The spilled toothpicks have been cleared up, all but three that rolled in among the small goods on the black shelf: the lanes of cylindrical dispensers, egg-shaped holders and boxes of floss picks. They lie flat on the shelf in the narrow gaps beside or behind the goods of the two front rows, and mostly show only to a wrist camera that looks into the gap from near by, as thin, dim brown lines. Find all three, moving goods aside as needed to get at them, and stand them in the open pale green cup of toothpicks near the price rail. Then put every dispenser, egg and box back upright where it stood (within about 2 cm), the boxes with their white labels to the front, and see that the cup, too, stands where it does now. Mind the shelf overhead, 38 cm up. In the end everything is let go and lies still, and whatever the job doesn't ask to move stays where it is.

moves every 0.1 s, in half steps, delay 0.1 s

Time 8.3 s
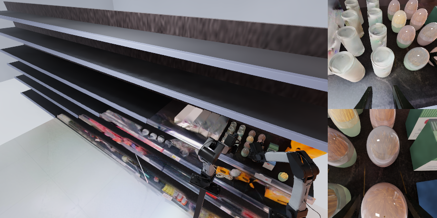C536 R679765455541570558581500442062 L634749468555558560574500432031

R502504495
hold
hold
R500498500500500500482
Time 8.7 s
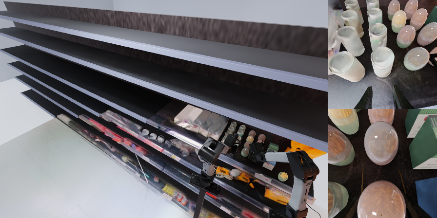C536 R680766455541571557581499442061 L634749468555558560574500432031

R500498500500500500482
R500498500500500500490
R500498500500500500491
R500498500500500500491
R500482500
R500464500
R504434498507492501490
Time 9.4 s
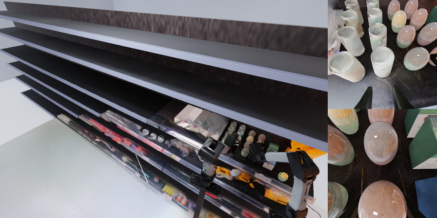C536 R680766454542571556581498442052 L634749468555558560574500432031

R503406503517486503490
R502400505519484505490
R514400496521484502490 L517502490500502500500
R526410484517484499490 L535502480498504501500
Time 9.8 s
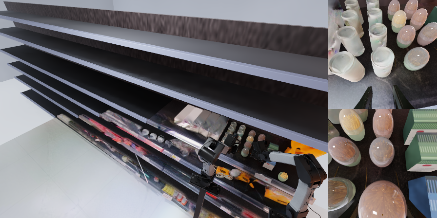C536 R680756453538569561584502446052 L634749468555558559573500432031

R527422482514484498490 L537502479
R529428483514486496490 L548496481497500497495
R533438477511486495490 L563488479498500495495
R534448474509488496490 L573480481497500493500
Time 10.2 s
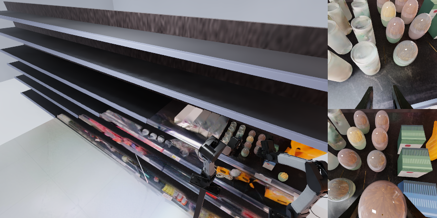C536 R684746448535566567587504451052 L640753461556562554569500428028

R542456466507490495490 L578476483499498492491
R548466461507490495490 L580476482500494489491
R552474455504492494490 L581482480500494491495
R556478453502492495490 L579486487500490491492
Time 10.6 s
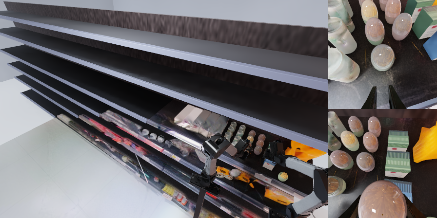C536 R693742441535564568588502452052 L652754455559564550566499425019

R556480453502494495490 L579488496500486491492
R551484453500494496490 L574488500500484489500
R551490451498494496490 L568492509501480488500
R552494449497496499490 L563496518504478489500
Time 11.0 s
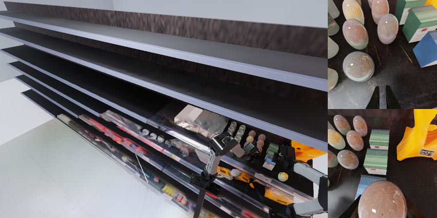C536 R703742432538565566587500451052 L664757451558564551567498426011

R552494449 L559502524505476491500
R549496448498496501490 L548502529505474491500
R548496446498496501490 L540502535505474491500
R548498446498498501490 L532500538507472490500
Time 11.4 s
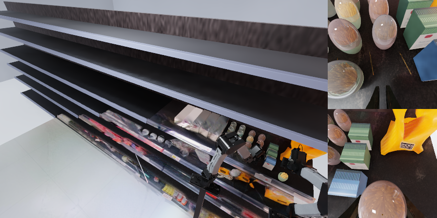C536 R714743422540568562585499447052 L671762453553563556573498432011

R529494467 L525492531508478492500
R527494466503494501490 L517494529506478493500
R533496457501498502490 L513494534508478492500
R543498444501502502490 L513500538508476494500
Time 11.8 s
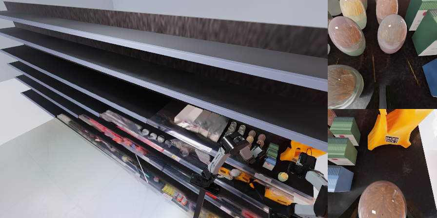C536 R721745414541570559583498444052 L673765456548562562579500439011

R527492466 L509496531507480495500
R518494472504494498490 L507492530507480495500
R518494472504496500490 L507488530507482495500
R521494469 L506492528507482495500
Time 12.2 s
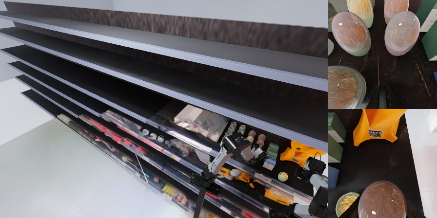C536 R727746406543571555580498440052 L673767459543561567583501445011

R517492475504498498490 L505494526507484495500
R510490487504494498490 L506490524505486496500
R506490489504496498490 L509490520504490494500
R506490489505496498490 L511490519504492494500
